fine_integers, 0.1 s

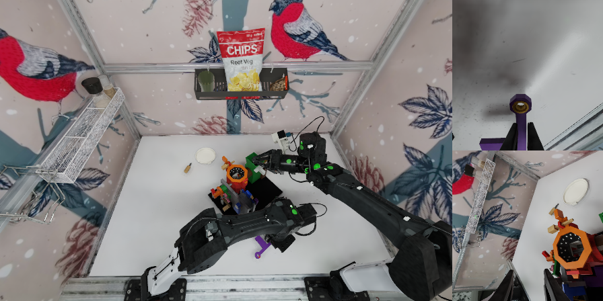R 357 -51 263, 36 88 -31, 31 -42 -85, 33. L 145 -109 53, 0 -2 -100, -80 -60 2, 10. Camera -51 62 798, 65 0 -76, -1 -100 -1
35740,-5136,26279,-19210,-696,-5750,3259,14515,-10921,5289,27919,-13883,104,958

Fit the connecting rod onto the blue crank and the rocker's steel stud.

36554,-4543,26355,-19106,-603,-6016,2743,13007,-8127,10010,26276,-15782,-525,0
